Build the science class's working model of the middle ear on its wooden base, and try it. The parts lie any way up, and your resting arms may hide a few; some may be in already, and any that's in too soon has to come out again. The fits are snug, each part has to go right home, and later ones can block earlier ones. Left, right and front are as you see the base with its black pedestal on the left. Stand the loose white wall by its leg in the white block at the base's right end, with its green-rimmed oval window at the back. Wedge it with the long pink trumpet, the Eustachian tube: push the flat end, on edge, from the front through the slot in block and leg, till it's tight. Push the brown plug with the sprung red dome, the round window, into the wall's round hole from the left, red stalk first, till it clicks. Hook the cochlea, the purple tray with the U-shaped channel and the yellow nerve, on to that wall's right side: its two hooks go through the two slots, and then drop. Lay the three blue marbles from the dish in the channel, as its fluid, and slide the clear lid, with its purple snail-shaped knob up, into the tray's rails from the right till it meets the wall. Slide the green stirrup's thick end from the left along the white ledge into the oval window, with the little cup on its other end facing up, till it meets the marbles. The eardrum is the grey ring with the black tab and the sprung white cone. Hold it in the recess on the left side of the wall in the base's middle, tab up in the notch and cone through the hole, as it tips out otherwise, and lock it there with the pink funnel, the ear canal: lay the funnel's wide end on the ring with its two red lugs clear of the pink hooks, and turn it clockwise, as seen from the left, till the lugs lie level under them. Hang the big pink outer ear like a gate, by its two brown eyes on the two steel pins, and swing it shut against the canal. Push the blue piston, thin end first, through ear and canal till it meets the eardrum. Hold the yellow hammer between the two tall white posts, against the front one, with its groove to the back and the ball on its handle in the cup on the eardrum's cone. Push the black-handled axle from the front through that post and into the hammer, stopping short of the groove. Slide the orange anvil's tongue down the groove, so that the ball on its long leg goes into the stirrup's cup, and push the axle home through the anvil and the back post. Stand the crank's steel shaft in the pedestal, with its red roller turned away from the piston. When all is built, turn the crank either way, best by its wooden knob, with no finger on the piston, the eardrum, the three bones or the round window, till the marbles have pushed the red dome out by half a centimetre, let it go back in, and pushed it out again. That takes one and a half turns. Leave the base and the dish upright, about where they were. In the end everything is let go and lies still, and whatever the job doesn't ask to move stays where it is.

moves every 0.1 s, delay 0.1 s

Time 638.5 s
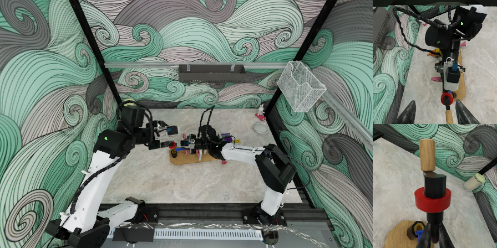C550 R486673361406530518500448586011 L484629343566558547515551415054

R519459495510501516490 L502520506505499501500
R516459496510500515490 L502515506505500501500
R512460497509500514490 L502508506505500500500
R513464496508501512490 L503507506505500500500
